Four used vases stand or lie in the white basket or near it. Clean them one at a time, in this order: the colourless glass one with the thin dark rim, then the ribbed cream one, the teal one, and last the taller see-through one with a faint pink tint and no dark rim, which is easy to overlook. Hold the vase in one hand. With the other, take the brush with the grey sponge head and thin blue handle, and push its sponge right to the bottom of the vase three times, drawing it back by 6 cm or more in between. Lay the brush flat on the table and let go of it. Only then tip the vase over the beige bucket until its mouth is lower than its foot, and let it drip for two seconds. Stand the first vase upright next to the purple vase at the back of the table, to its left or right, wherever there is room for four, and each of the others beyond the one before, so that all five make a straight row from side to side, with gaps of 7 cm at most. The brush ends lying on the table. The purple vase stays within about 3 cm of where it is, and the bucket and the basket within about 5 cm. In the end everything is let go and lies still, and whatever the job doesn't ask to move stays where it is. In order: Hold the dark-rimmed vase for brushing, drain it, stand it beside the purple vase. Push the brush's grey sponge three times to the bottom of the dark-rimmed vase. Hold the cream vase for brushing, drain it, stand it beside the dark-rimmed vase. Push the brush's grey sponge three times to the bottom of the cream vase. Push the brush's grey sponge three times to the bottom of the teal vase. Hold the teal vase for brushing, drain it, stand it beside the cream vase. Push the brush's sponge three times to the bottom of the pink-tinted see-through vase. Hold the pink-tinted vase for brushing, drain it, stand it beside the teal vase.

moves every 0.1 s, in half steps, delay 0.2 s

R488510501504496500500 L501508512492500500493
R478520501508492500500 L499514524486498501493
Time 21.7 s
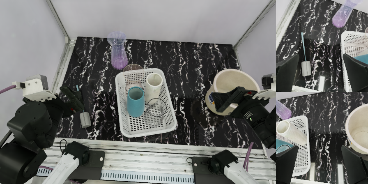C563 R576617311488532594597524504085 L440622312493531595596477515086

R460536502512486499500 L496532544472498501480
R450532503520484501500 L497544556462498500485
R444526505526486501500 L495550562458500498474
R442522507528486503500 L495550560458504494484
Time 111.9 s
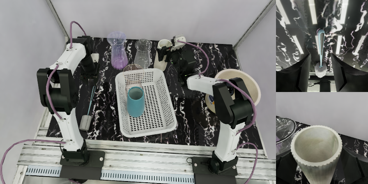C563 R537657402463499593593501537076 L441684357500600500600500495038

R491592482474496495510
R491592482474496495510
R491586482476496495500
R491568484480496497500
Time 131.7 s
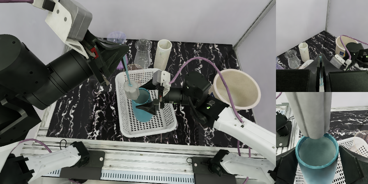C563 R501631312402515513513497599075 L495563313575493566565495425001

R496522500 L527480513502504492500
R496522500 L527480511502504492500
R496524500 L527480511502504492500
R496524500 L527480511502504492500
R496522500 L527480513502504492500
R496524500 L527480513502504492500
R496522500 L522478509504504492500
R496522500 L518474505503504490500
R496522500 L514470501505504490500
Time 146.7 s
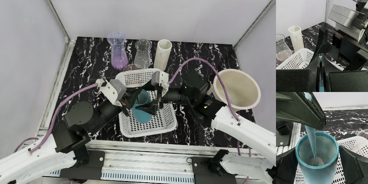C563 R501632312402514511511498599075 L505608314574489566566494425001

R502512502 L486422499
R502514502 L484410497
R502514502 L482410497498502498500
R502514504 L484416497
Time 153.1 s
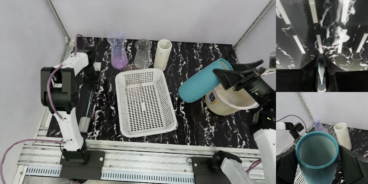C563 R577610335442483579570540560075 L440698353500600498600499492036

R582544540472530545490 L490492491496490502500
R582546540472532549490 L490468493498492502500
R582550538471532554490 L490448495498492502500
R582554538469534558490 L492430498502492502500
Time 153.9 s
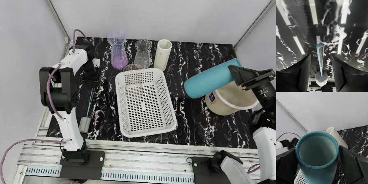C563 R591614339462479590566562543075 L440692356500600499600499492038

R578574528462538576490 L501470490496494500500
R573576524460536578490 L505490490498496500500
R565572521462534578490 L505498490
R559566515464534578490 L503498490
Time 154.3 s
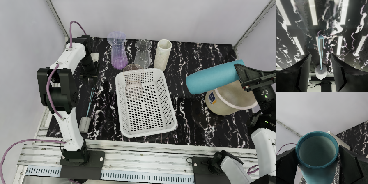C563 R598618341477480595555578529075 L440684358500600500600500493038

R551562511468534576490 L501498490
R545558510470532576490 L501498490
R543560512472532576490 L501498488
R539564512472530576490 L501498488
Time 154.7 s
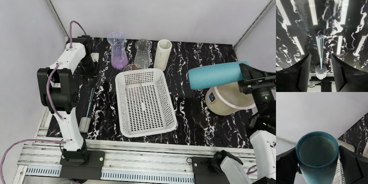C563 R604621341495486599536592515075 L440684358500600500600500493038

R537558512474530573490 L499498488
R536548508476530573490 L501498488
R534528508482530571490 L501498488
R532508506487528569490 L501498488
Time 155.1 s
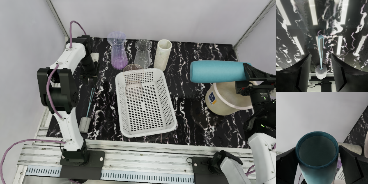C563 R607624342509494599515599505075 L440684358500600500600500493038

R532500508491528567490 L501498488
R532492506493530564490 L501498488
R532490506497530564490 L501498488
R530492504497530562490 L499498490
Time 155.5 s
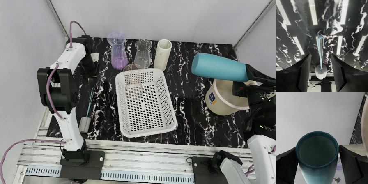C563 R610627342521505598492600497075 L440684358500600500600500494038

R530500506495530560490 L500496494
R530506508495530560490 L500492500
R529508511495528554490 L500492502
R527510513496524548490 L500492502
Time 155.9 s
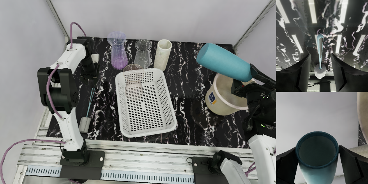C563 R612628343531515594471596494075 L440685356500600498600500495038

R521506513500518536490 L500492502
R515506513501510526490 L500492502
R509504512503506516490 L500492502
R505504512505502510490 L500492502
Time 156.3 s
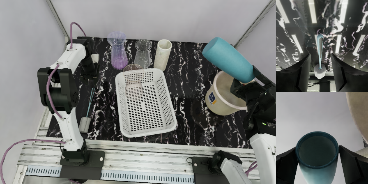C563 R615632342538524589459591493075 L440685356500600498600500495038

R503506510504500508490 L500492502
R503510510504498506490 L500492500
R503510510504498506490 L500494500
R501510512504498508490
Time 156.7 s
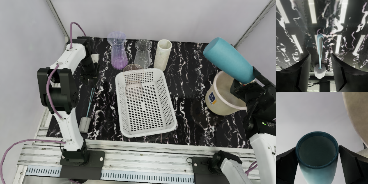C563 R615632342538524589458591493075 L440685357500600499600500495038

R501508512506498508490
R501504512506500508490
R501504512506500508490
R501504512506500510490
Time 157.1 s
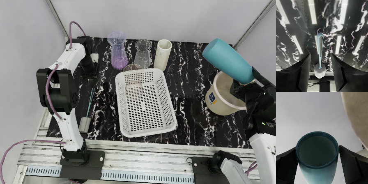C563 R615633342538525589459591492075 L440684356500600499600500495038

R503504512506500510490
R503504510506500510490
R503504512506500510490
R501504512506500510490
R501504512506500510490
R501504512506500510490
R503504512506500510490
R503504512506500510490
R503502510506500510490
R500500508506500508490
R498500508506500508490
R498500508506500508490
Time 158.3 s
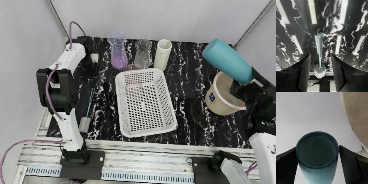C563 R615633342538525589459591492075 L440684356500600499600500495038

R500500508506500508490
R502500508506500510490
R502498508506500510490
R500500508506500508490
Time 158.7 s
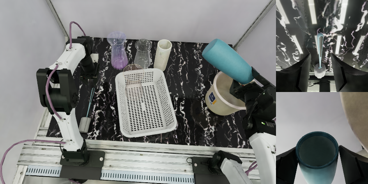C563 R615633342538525589459591492075 L440684356500600499600500495038

R498498508506500508490
R498498508506500510490
R500498508506500508490
R502498508506500508490
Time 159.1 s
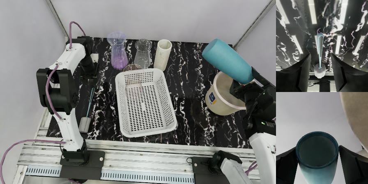C563 R615633342538525589459591492075 L440684356500600499600500495038

R502498508506500508490
R499462516516498493490
R495426526525496479490
R494422532522494467490
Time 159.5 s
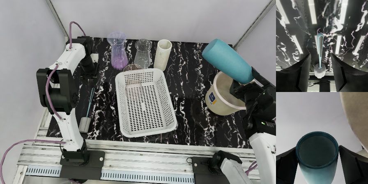C563 R615633342538525589459591492075 L440684356500600499600500495038

R490422539520492457490
R486430541516490451490
R482432541513490449490
R480436541511490447490
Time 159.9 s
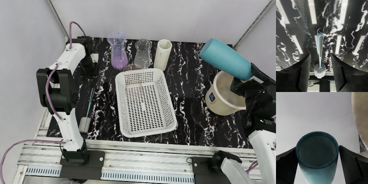C563 R614630346537516591476597492075 L440684356500600499600500495038

R480438543511490447490
R480438545513490447490
R480442547513492449490
R476444547513490449490
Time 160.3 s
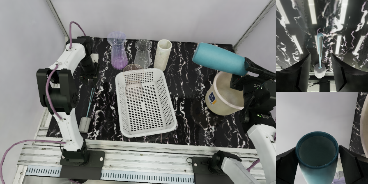C563 R611628352533510594501599489075 L440684356500600499600500495038

R472442549513490449490
R471442552513490449490
R471440554513488449490
R467442556513488447490
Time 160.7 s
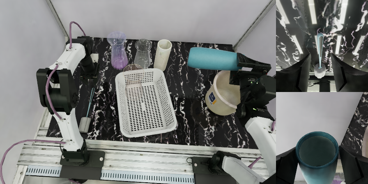C563 R608628357529505596523597488075 L440684356500600499600500495038

R467444558513488447490
R463446558513488447490
R461448560513486447490
R459448560513486447490
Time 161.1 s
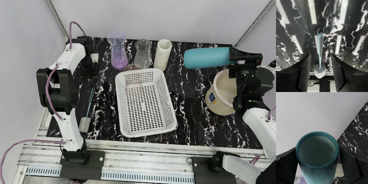C563 R603626366522500597549586489075 L440684356500600499600500495038

R457448562513486447490
R455448562513488447490
R453450564513488447490
R451456565511488447490
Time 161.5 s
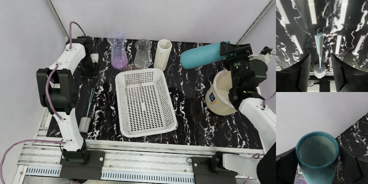C563 R597626375515497599570571492075 L440684356500600499600500495038

R453464564509488447490
R451478565503488446490
R449492563499486444490
R445508563495486444490
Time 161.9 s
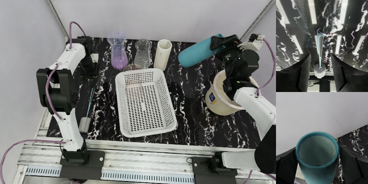C563 R590625384506495600585553497075 L440684356500600499600500495038

R441522561489484442490
R437528561491484442490
R435526559495484442490
R431506558511486443490
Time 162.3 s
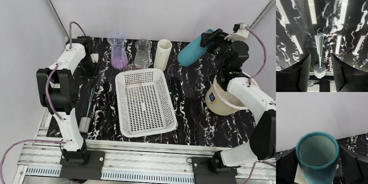C563 R582628393498499600595530502075 L440684356500600499600500495038

R429488558525486445490
R436500547526486453490
R448512537524488459490
R465506524520492469490
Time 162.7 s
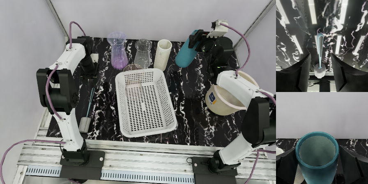C563 R572636401489501599599508511075 L440684356500600499600500495038

R483520513515494477490
R490536503511496483490
R494530498509498488490
R494542498505498488490
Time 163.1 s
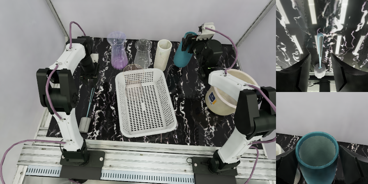C563 R568641403486499599599498514075 L440684356500600499600500495038

R494544500503498490490
R494536500507498490490
R494530498508498492490
R494542496497498490490
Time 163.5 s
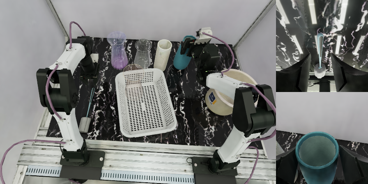C563 R568648403486500599599497514075 L440684356500600499600500495038

R494556494489498489490
R495572490481496487490
R495594486473496485490
R495592486473496485514
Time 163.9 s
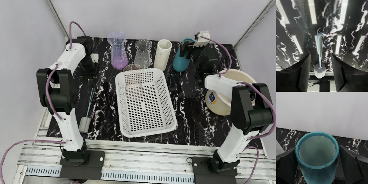C563 R568651403486501599599497514075 L440684356500600499600500495038

R495592486473496485511
R495592486473496485511
R495596484471496485500
R495602484469496486500
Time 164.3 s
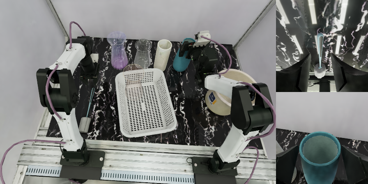C563 R568650403486499599599497514085 L440684356500600499600500495038

R495602484467498488500
R495602484467498488500
R497602484467498488500
R499602484467498488500
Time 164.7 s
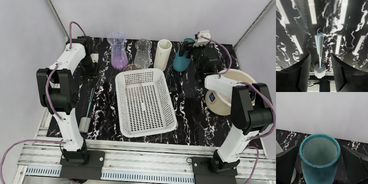C563 R568650403485499599599496515085 L440684356500600499600500495038

R503588472469498490500
R504576460471498489500
R507570440471498489500
R510552423476498491500
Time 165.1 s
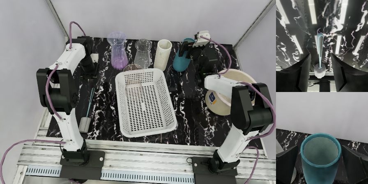C563 R568651402485500599599495515085 L440684356500600499600500495038

R511542407476498491500
R511540399474498491500
R491546396472492491500
R473556397469488490500
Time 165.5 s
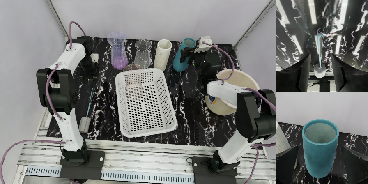C563 R570651391485502599599495515085 L440684356500600499600500495038

R468570418467488490500
R454586424465484488500
R446596429465482486500
R438602423463480486500
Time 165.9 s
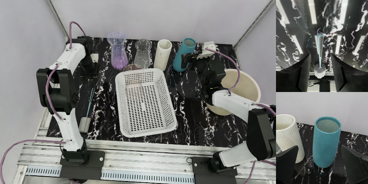C563 R565646380480501598598495520085 L440684356500600499600500495038

R432596417465478486500
R434590417469478484500
R440590419469478484500
R440592419469480482500
